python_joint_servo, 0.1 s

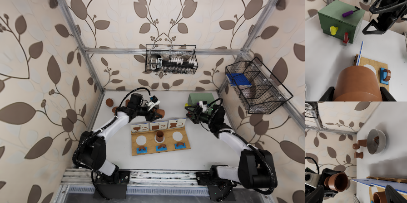R joints 2 75 39 14 -50 63, 349 -162 215, 57 79 -24, 0 -28 -96, 82. L joints -24 88 67 -19 46 18, 327 28 229, 20 -87 -46, -92 -32 21, 57. Camera -124 55 898, 63 1 -77, 1 -100 -1
right.servo_j([0.031, 1.315, 0.681, 0.250, -0.865, 1.103])
right.gripper.move(0.082)
left.servo_j([-0.420, 1.539, 1.166, -0.323, 0.796, 0.312])
left.gripper.move(0.057)

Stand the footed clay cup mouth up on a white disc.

right.servo_j([-0.040, 1.389, 0.634, 0.503, -1.032, 1.261])
left.servo_j([-0.455, 1.617, 1.200, 0.002, 0.865, 0.204])
left.gripper.move(0.051)
